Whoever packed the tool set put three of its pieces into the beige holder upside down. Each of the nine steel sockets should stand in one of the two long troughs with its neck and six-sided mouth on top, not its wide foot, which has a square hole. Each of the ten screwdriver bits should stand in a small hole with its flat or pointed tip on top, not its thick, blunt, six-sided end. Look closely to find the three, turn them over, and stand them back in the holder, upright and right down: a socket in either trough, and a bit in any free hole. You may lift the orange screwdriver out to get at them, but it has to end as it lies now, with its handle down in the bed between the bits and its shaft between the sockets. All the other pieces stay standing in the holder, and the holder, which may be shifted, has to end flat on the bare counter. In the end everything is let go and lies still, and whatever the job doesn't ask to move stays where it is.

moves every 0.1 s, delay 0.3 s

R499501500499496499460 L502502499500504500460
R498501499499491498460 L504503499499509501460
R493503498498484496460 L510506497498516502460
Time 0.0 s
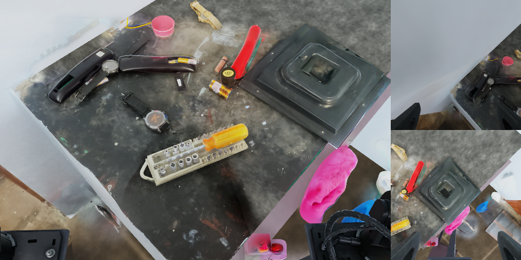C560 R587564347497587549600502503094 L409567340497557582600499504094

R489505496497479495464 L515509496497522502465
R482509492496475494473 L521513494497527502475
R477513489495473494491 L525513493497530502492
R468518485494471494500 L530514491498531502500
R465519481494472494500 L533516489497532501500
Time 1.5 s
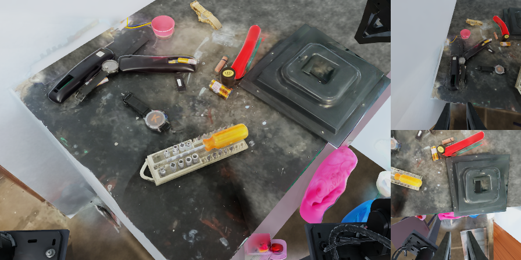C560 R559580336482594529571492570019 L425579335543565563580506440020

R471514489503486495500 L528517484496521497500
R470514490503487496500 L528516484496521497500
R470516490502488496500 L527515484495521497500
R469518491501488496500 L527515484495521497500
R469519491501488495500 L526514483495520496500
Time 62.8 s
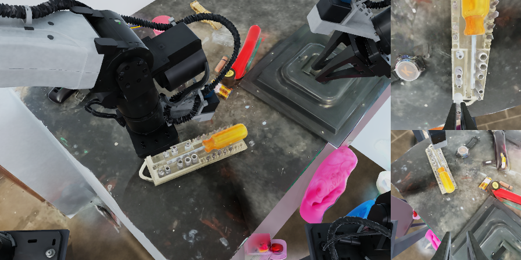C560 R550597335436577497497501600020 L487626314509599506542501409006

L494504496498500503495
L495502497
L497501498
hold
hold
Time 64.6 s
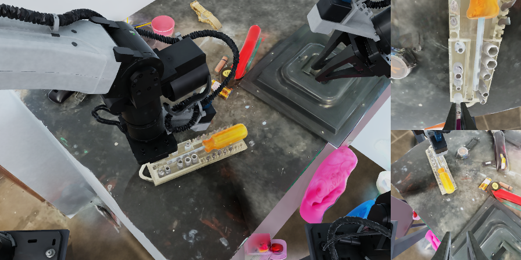C560 R550597335436577497497501600020 L484631313502600501543500410006

L505497504
L505497503
L505497503
L505497503
L504497503
L504498502
L502499501
L502499501
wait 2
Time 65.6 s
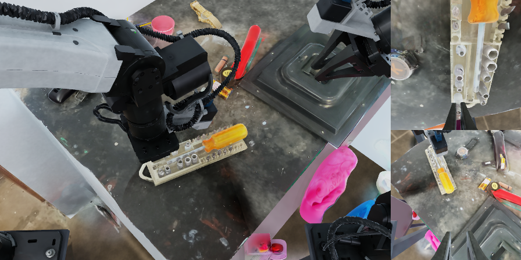C560 R550597335436577498497500600020 L485630313502600502543501410006

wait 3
L502502500499501500495
L504505501
L504508501498501501495
L503509500498501502495
L502509500498501502495
L501508500498500502495
L500507500
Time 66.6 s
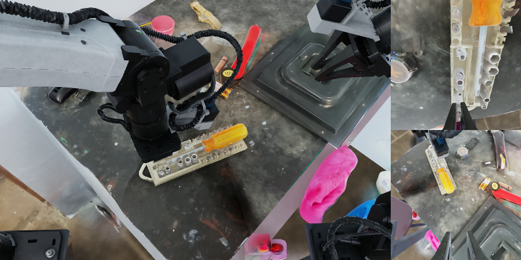C560 R550597335436577497497500600020 L485632314500600500543500410006

L501504500
L501502500
L501502500
L501502500
L501502500
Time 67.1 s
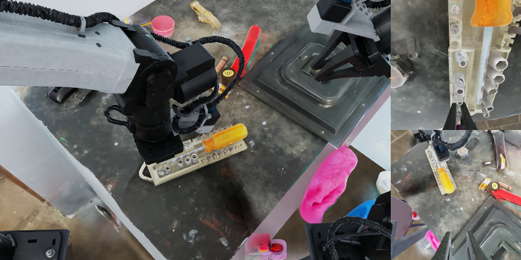C560 R550597335436577497497500600020 L485634314498600499543500410006

L500502500
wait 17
L500501500500501501514
L500500500500501501507
L500500500500500501505
L499497500
L498496499500500499500
L498494498
L498489498501500498500
L498485498502501496500
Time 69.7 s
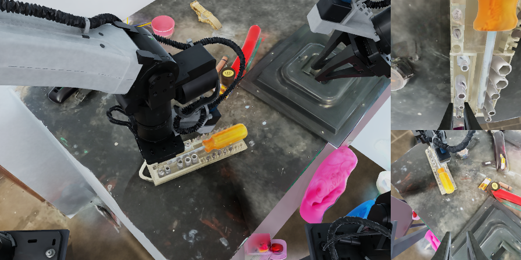C560 R550597335436577497497500600020 L486635314498600499543500410013

L498479498503501494500
L498473498505501492500
L497460499505502490500
L496449502505504488500
L488445504504506485500
L477445504503509484500
L473449501502511484500
L467456497501513485505
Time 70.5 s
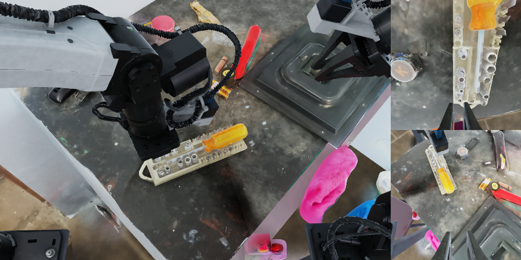C560 R550597335436577497497500600020 L485626316508600505542501409013

L465462494501514486505
L463465494501515486500
L475472491500514489500
L475473491501515487500
L472473491501516486500
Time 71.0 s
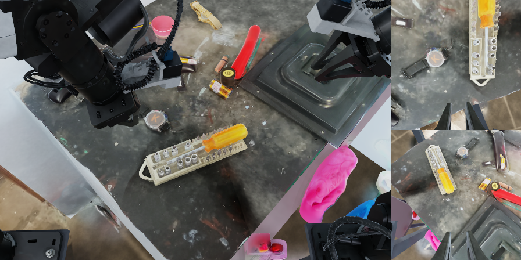C560 R550597335436577497497500600020 L473612322527596510537499407018

L465469494502515483500
R499501499501498497500 L464467493504517480500
R497502498502496493495 L468467491505520478500
R498502498502496492500 L479468489506520479500
R492508495504495487500 L488468489507521478500
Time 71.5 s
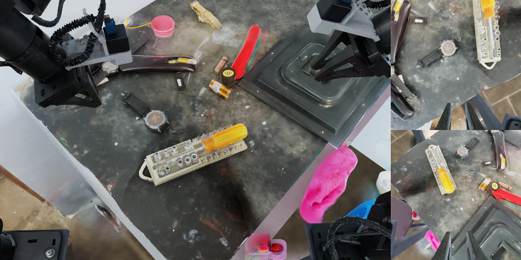C560 R550597335436577497496500600020 L458606326541591508530495405018

R486512493506494482500 L493470490507521477500
R477518489507493480500 L498475490505518479500
R475522490507495479500 L503476489505515481500
R480523496507498481500 L509476487505512484500
R480524499507500482500 L510476487504509488500
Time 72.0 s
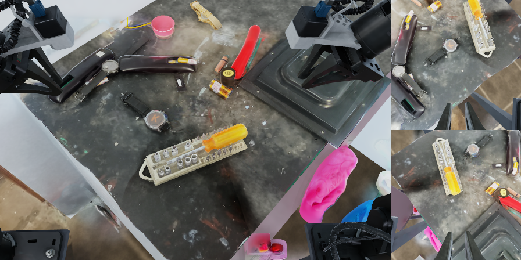C560 R542600329447584492481497598015 L446602328560580505515495401018

R478524500508501483500 L508478489502505491500
R475525499509500483500 L507479490501503492500
R483520504507503487500 L507480491500502493500
R483523507507503487500 L506481491500501494500
R481528505507502485500 L506484491499501495500
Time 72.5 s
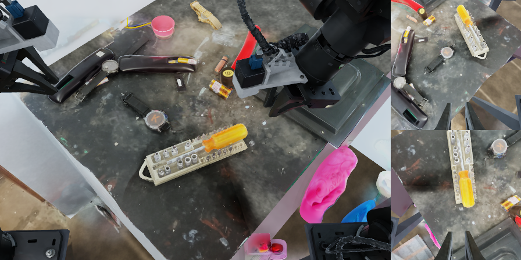C560 R529608320465593492468496595015 L447601327566575502505498400018

R476532501508499483500 L504489491498501496500
R483526503507501487500 L502492493
R487523509508502488500 L501495495
R489521511508502489500 L500497497
R488523509508501489500
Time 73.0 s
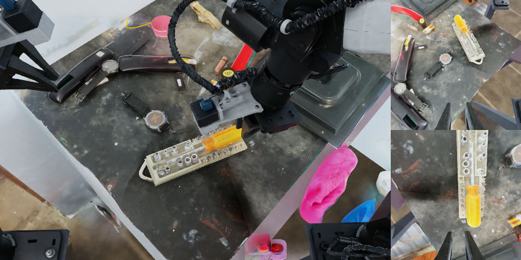C560 R520616314480598494459498591015 L449597326571571501504497400018

R487520508507500490500
R490512512507502493500
R492510514507502495500
R492508515507502497500
R491509514507502498500
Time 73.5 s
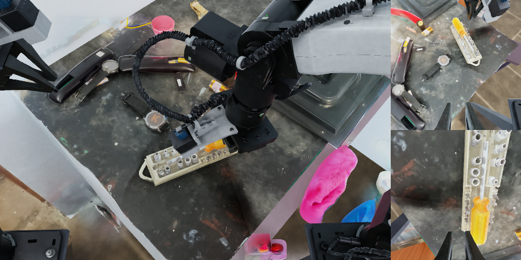C560 R517623313492600496457500590015 L449596325571570500503497400018

R492510513506502498500
R493512512505502497500
R494513511505502497500
R496512510504502497500
R497510510504502497500
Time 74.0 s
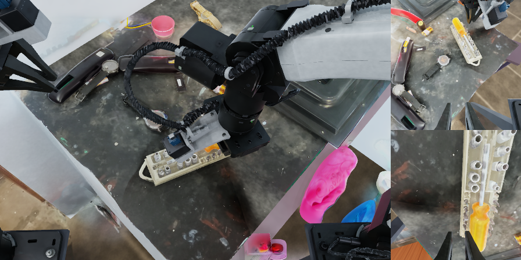C560 R515625313492600499457498590015 L449596325571570500503497400018

R499509509504502497500
R500509509504502496500
R501508509504502496500
R501508509503502496500
R501508509503502496500
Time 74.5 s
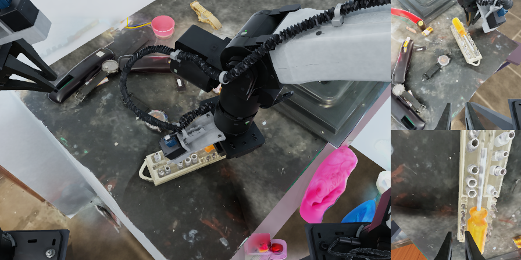C560 R514626313492600499457497590015 L449596325571570500503497400018

R501506508503502497500
R499502506503502499500
R498499504
R499499502
hold
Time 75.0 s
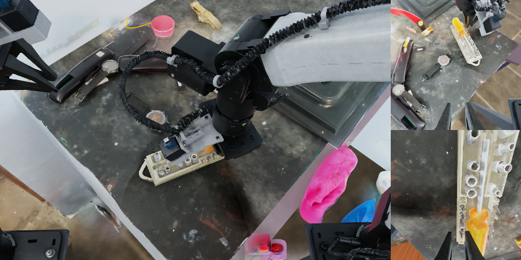C560 R514629315496600502458497591015 L449596325571570500503497400018

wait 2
R498501500
R498503500499499499500
R498505500
R498507500498499498500
R497507501498499498500
R497507501498499498500
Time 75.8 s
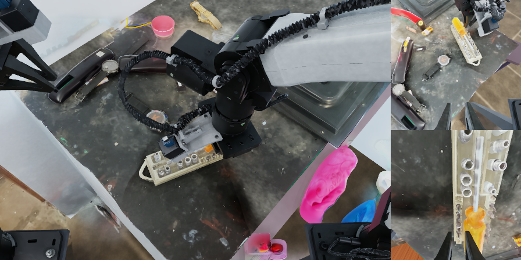C560 R514630316497600502459497591015 L449596325571571500503497400018

R497506501498499498500
R497505501
R497503501499499499500
R497501501
R497499501
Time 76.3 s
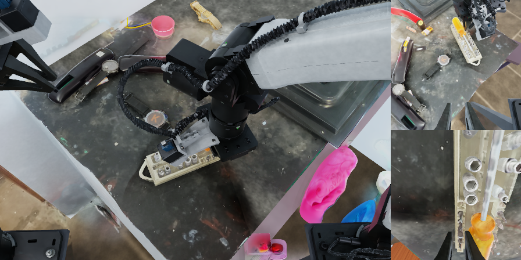C560 R515633315500600500458500591015 L449596325571571500503497400018

R497498501
R497498501
R498499501
hold
hold
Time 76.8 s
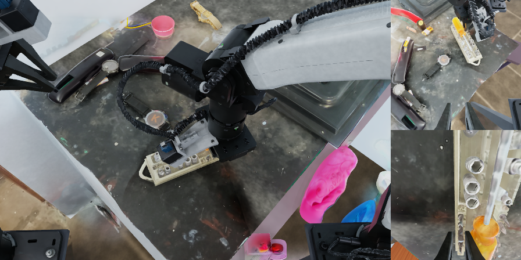C560 R514634316501600500458501591015 L449596325571571501503497400018

hold
R500500499499500500485
R500500499499500500485
hold
R502501498
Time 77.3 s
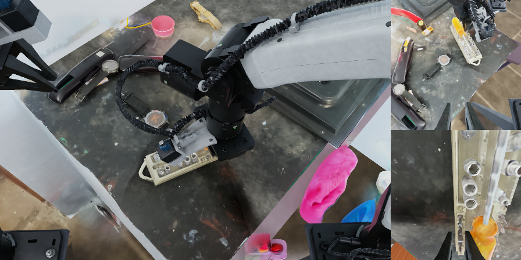C560 R514634316500600500458500591005 L449596325571571501503497400018

R502500499
R502500499
R502500499
R502500499
R502500498
R502499498
R503498497500500500496
R503494497501500501496
R503491497501500502496
R503486498502500504496
R503481498503500506496
R503476497505500508496
R504474496505500508496
R503478496502501510496
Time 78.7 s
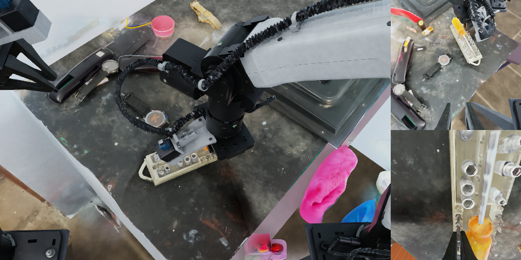C560 R513632316499600501458498591004 L449596325571571501503497400018

R503481497499502512496
R502483496496503517496
R499481498495504522496
R494477500495504527496
R487474502495503531496
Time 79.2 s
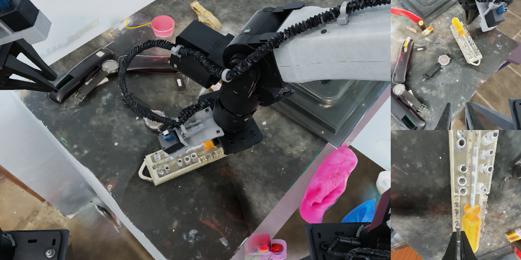C560 R514624316488599502460493591004 L449596325571571501503497400018

R483472503495503532496
R481471502495502533496
R480469502495502533496
R480467502496502534496
R480465503496502534496 L503500500501499496500
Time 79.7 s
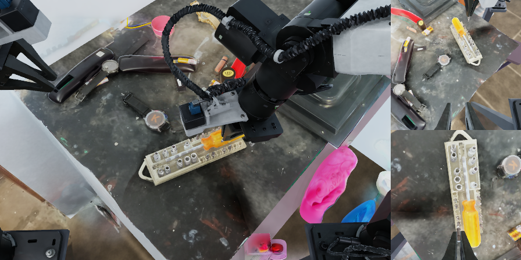C560 R515618316461592495470493595004 L449596325571571501503497400018

R480464504496503534496 L505500499501499491500
R480463504496503535496 L516499498501499483500
R481463504496504535496 L528499494501499477500
R482463504496503534496 L541498492501500473500
R483462504497503533496 L548495492503499472500
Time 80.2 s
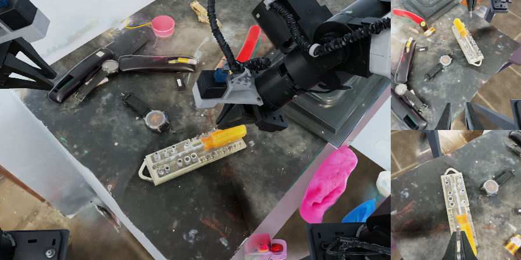C560 R511610318433574490478493597004 L449596326574568503505498400018

R485466504499502528496 L543493495502499476500
R488467503500502526496 L543491498501498477500
R489467504500502526496 L544491501500497477500
R491468504500503526496 L546493499500498477500
R492469504500503526496 L547490501500498477500
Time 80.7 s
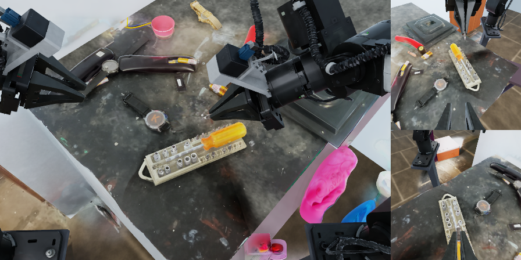C560 R508604319415551489486497599004 L463596322588547505505500400018

R492468503501502526496 L548486505501497476500
R493466504502502526496 L547484506502498476500
R494467503503502525496 L545483504503498476500
R495470503503502523496 L542482504504497477500
R497474502503501520496 L537485505504496480500
